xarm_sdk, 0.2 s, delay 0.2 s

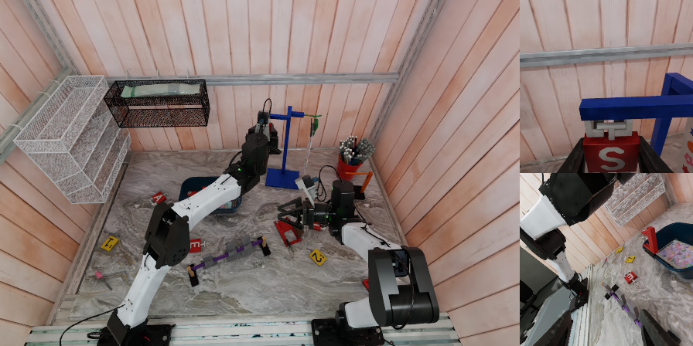R 285 -128 220, 8 100 -5, 78 -10 -62, 61. L 561 -89 319, 99 -17 0, -17 -99 -1, 45. Camera -114 -51 893, 64 -2 -77, -3 -100 0
right.set_servo_cartesian([285.4, -127.7, 220.5, -94.9, -51.6, -0.7])
right.set_gripper_position(572)
left.set_servo_cartesian([561.0, -88.7, 319.5, -64.9, -89.5, -124.9])
left.set_gripper_position(422)

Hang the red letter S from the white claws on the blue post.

right.set_servo_cartesian([285.3, -127.7, 220.6, -94.8, -51.6, -0.7])
right.set_gripper_position(578)
left.set_servo_cartesian([563.9, -87.8, 320.7, -52.5, -89.6, -137.2])
left.set_gripper_position(377)
